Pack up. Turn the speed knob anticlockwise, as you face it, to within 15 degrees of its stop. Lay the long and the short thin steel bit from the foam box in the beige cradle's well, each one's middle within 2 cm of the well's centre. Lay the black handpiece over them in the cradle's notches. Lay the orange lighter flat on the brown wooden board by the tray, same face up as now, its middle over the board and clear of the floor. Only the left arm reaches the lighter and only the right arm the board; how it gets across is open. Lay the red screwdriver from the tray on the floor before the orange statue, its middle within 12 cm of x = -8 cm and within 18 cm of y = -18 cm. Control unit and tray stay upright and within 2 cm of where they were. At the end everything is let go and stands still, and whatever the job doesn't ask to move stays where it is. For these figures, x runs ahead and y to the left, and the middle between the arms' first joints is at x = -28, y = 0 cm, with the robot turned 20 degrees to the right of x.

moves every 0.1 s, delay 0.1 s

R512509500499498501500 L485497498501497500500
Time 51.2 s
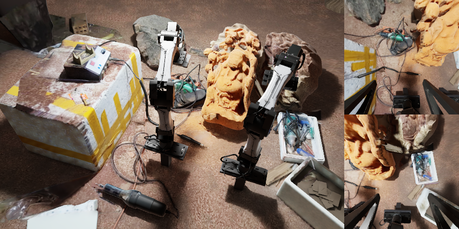C547 R620713488516587546594500467095 L508714531517588545594500465095

R523517501497496501500 L471493495501494500500
R529523501496494502500 L464491493501493500500
R530528504495491502500 L464488490502495500500
R529529504497489502500 L466484488504496499500
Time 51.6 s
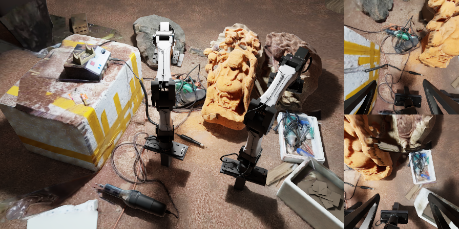C547 R628717488516589544594500466095 L498715531511589545597500475095

R530528504498488502500 L464481488505496499500
R520521504499489502500 L477483489505499499500
R521521504499489502500 L478483490505499500500
R522523503499488503500 L475485489505498500500
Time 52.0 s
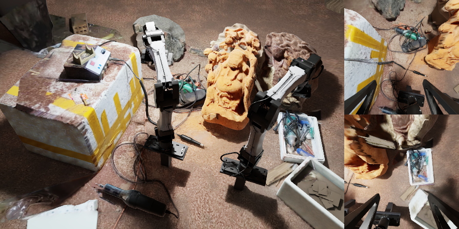C547 R638725488511590541596500473095 L485712529507588547599501484095

R528528501499489503500 L467483488505496500500
R521523502499490503500 L476486491505498500500
R519522502500490502500 L478487493504499499500
R520523501501489502500 L475489493504498499500
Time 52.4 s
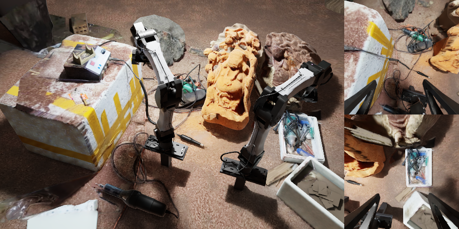C547 R647732487507592539598501480095 L474709526501586551600503493095

R526528499500489503500 L467488492504496499500
R520524500500491504500 L477490494504498499500
R519524501500491503500 L478490494504499499500
R521520501502490502500 L475490493505499499500
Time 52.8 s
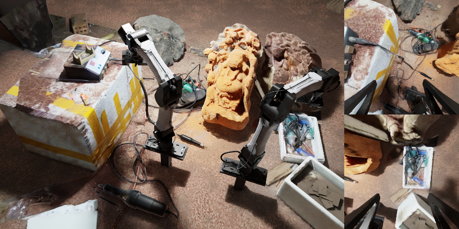C547 R655741486502593538599503487095 L462707523497585552600503501095

R527523500502490501500 L466488491506496500500
R522519500502492502500 L477490494505498500500
R520520500502491502500 L478490495505499500500
R521520499503490502500 L475490494506499500500
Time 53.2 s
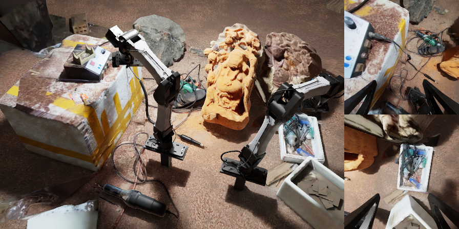C547 R663749485499593537600503493095 L451705519492584554599504509095

R526525498503490502500 L466489491506497500500
R519521498502492502500 L476492494505498499500
R517523498502491502500 L477492495506499499500
R518522499503491502500 L475491493507499500500
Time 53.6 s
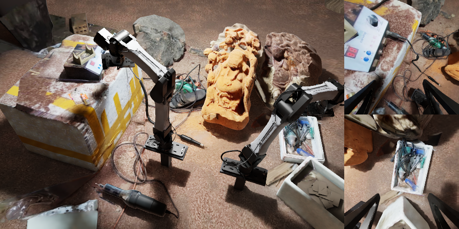C547 R671757484497593537600504500095 L440704516487582555599504517095

R525527497503490502500 L467489490508497500500
R518523497503493502500 L475491494506498500500
R516525496502492503500 L477492495506499500500
R515524497503491502500 L475492493507499500500
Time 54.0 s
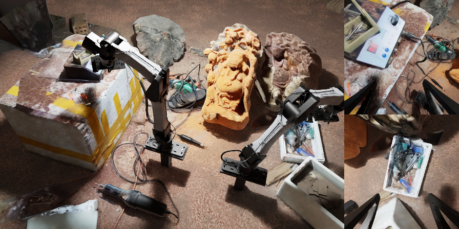C547 R679765482495593537600503506095 L429703512483580557597504524095

R521530496503491502500 L468491489508497501500
R514526495502493503500 L475493492507498500500
R514527495503493503500 L475494494507499501500
R515526496503492502500 L472491493508498502500
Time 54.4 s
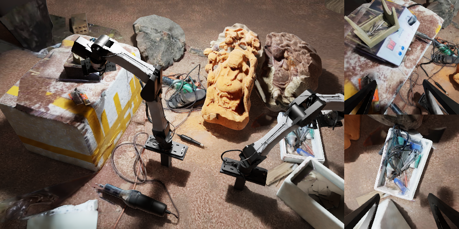C547 R686774480493593537599502513095 L418703507479578559595503530095

R519529495504492502500 L467490491509497502500
R513526495503493503500 L473492493508498502500
R508524495503494504500 L486494500507501501500
R505519497503494503500 L497493505505503501500
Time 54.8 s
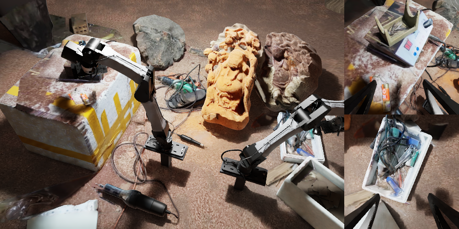C547 R693782478492592538598501519095 L409702503475576560593502536095

R505516498503494503500 L500491506505503502500
R503516497503495504500 L501492505504503502500
R501515497503496504500 L501494505504502501500
R497513497502497505500 L501494505504502501500
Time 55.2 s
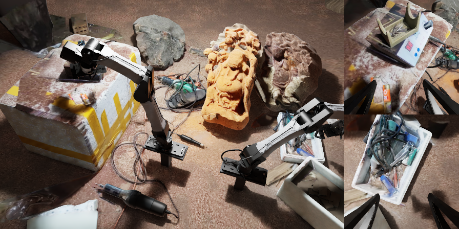C547 R698787477493592538597498523095 L408702503475575562594503535095

R496512498502498505500 L501495504503502501500
R497511499502498505500 L500496503
R497511499502498505500 L499497501
R497511498502498505500 L499498500
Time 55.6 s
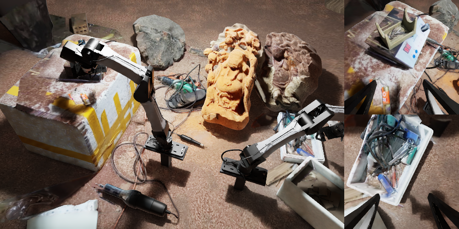C547 R699789477493592538597497525095 L409701504476573564594502534095

R495509498502499506500
R493507498502499506500
R491505499502499506500
R490505499502499506500
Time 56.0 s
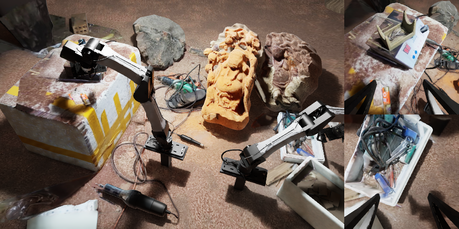C547 R701791476493592539596496526095 L408700504475572565594502533095

R490505500502500506500
R490505500502500507500
R490505499501500506500
R491504499501500505500
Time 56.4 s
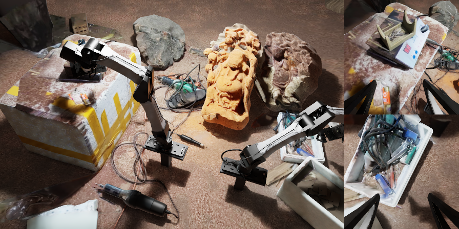C547 R700791476491591540596497527095 L408700504476572565594502533095

R494501499500500503500
R496500500
R497500499
hold
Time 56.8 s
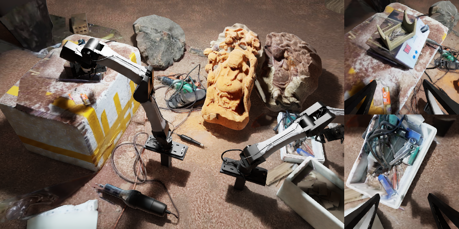C547 R698792476488591540596501527095 L408700504476572565594502533095

hold
hold
R493514501500500500460 L502511492496505501460
R487527501500501499460 L504522484493510503460
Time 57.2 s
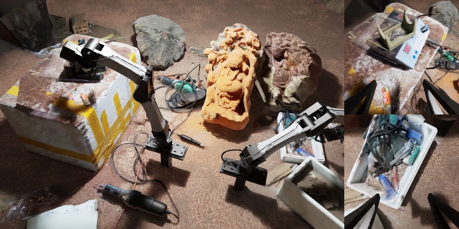C547 R698793476488591540596501527086 L408700504475572565594503533086

R490522502500501498460 L504522486493510502460
R499513506502502492472 L508526484492513502460
R509505509504503486481 L511523482491516505468
R506511510504503487495 L512527480490516504487
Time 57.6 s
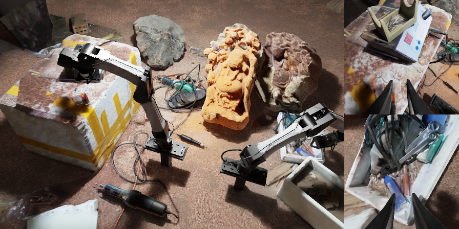C547 R689806474481590539596509526031 L407707500479576562597507524023

R508514513503502488500 L513523481490516505500
R513511516503502488500 L514516485491514506500
R515504515503502489500 L514509490494511504500
R513498512502502491500 L513509492495508502500
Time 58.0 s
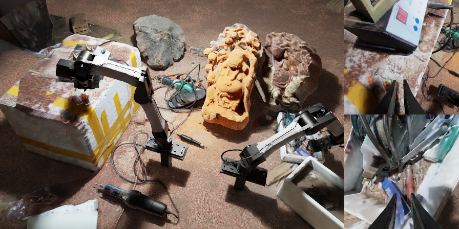C547 R686813474486591540597504525029 L408715495485580559599512509016

R513494509502501493500 L512510494496506501500
R512491508502501494500 L513512494496505499500
R510491508501501495500 L511511494497504499500
R509491508501501495500 L509507494497503500500
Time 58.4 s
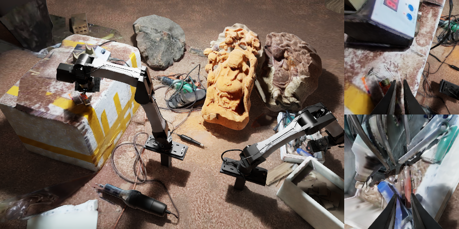C547 R687814475489591541597501524029 L409719493488581557599512503016

R509491507501501496500 L509507495497503500500
R508491507501501496500 L509507496497503500500
R506491505501500497500 L509507496497503499500
R506492503501500497500 L509505496
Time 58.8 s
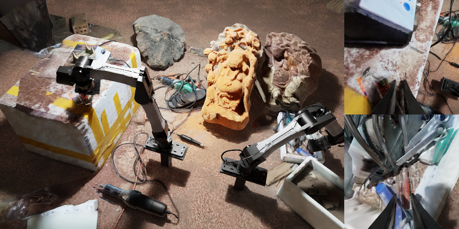C547 R688814476490591541597500524029 L409722492490582556599512500016

R505492501 L509502497
R504495501 L509502497
R502498500 L509501497
L509500498
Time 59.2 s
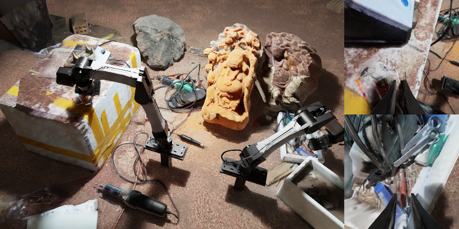C547 R690812477492591542597497524029 L409723492491583556599513498016

L509500498
L508499498
L507498499
L505499499
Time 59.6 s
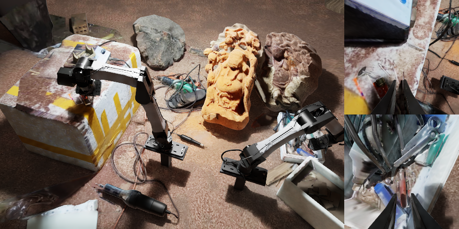C547 R690812477492591542597497524029 L410723491491583555599512498016

L503500500
hold
hold
hold
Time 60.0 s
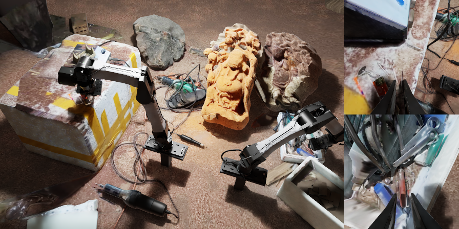C547 R690812477493590542597497524029 L411722491490583555599513498016

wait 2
R498506502499499501500
R497510505499497502500
R496516506499497503500
R493523505498497505500
R487527502497497506500
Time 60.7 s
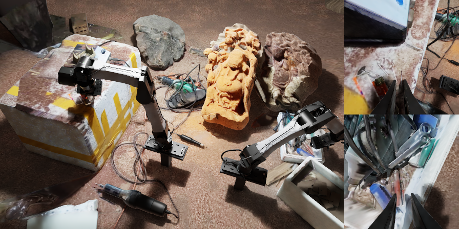C547 R693810479495590543597494524029 L411722491491583555599512498016

R484528500497497507500 L499504501497499499500
R485525500498498506500 L500507501494499499500
R488522500498498505500 L499507500495499499500
R489520500498498505500 L499508500496499497500
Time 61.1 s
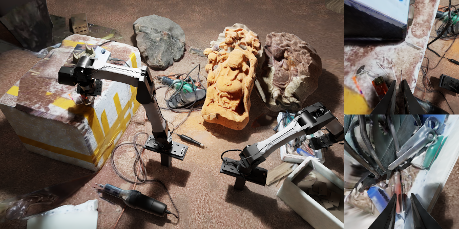C547 R692814479492590542597497525029 L411723491491585552599512498016

R490518500498498504500 L500510500498499496500
R490517500498498504500 L499512500499499495500
R489518499498498504500 L499514501499499494500
R489518499498498504500 L498514501499499495500
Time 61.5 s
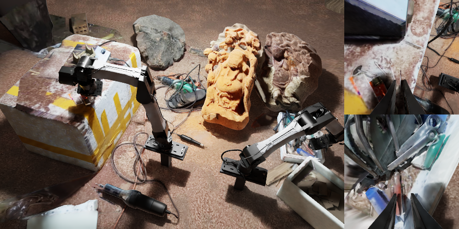C547 R692815480492591542597497525029 L412724491492586551599511497016

R489516499498498504500 L498512501499499495500
R491512499498499503500 L498509501499499496500
R491512498498499504495 L498507501499499497495
R491512499499499503495 L498507501499499497495
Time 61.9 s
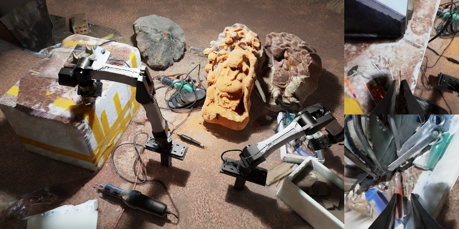C547 R691816480491591541597498526028 L412726491493586550600509497016

R492512499499499503495 L497507501499499497495
R493511499499499502495 L497507501499499498495
R494511499499499502495 L497507501499499498495
R495511500499499501495 L497507501499500498495
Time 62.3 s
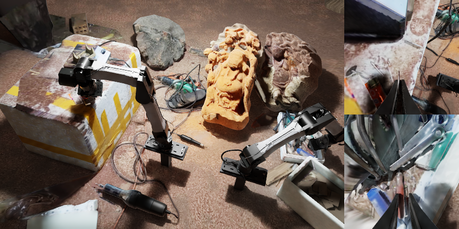C547 R690816480489591541597500526021 L412725491494586550600508498008

R495511500499499501495 L498507500499500498495
R496511500499499501495 L498507500
R497511500499500500495 L499507500
R498511500499500500495 L499507500
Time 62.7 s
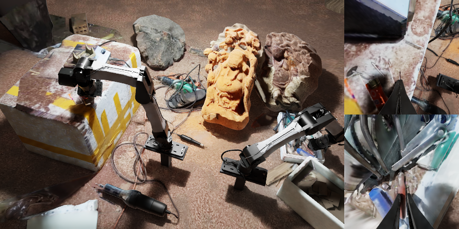C547 R690816479488591541596501526014 L412726491494586551600508499002

R498511500500500500495 L499507499
R499511501500500499495 L499507500499500498508
R500511501500500499495 L499506500
R501511501500500498495 L499506499
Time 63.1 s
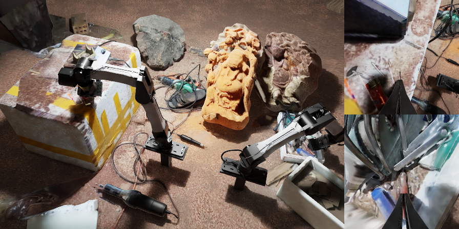C547 R688816479486590540596503526005 L412726491494586551600508499002

R502511501 L499506499
R503511502 L499506499
R503511502 L499506500
R503511502 L499506500
R503511502 L499506500
R503511502 L499506499
R503511502 L499506500
R503511502 L499506500
R503511502 L499506499
R503511502 L499506499
R503511502 L499506500
R503511502 L499506500
R503511502 L499506499
R503511502 L499506499
R503511502 L499506499
R503511502 L499506499
R503511502 L499506499
R504504499501500496500 L499491500499501504500
R505496496501501495500 L498476500500501509500
R505496496501501495500 L498475500500501510500
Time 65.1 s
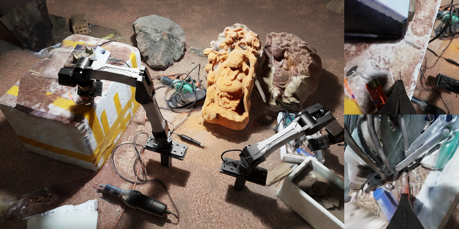C547 R688816479486590540596504526000 L412725491494586550600508499002

R506494496501501494528 L500463505501503515500
R507492495501501495528 L504455511502505519500
R505492495500501496519 L506452513502505520500
R507489495500501496500 L507447517503506523500
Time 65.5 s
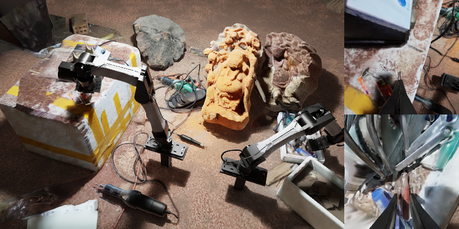C547 R688817479487590541596501527027 L410720493488586550599516496002

R509487496500502496500 L505443519504507526500
R509487496500502496500 L503448516504506523500
R508487496500502496500 L499448519504507524500
R508487496501502496500 L496448521504508525500
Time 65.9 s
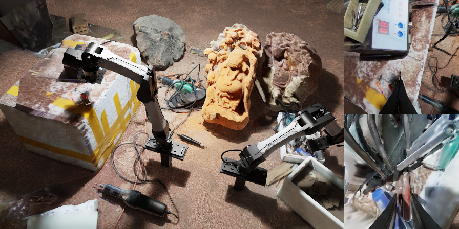C547 R687818479487590541596501527028 L411710499478583552594532489002

R508486497501502496500 L496455519504507522500
R508490500501501497500 L494457523503509522500
R507495502 L492460526502510523500
R506499501 L493463524502510521500
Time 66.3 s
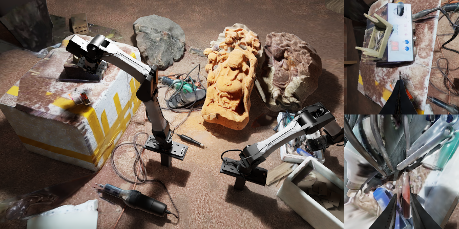C547 R687817479489591541596500527028 L410701505470578555588545484002

R505504502500500500500 L493464527502510522500
R504507503 L491462529502510523500
R503508503 L491463529502509522500
R500514502 L487465529502510523500
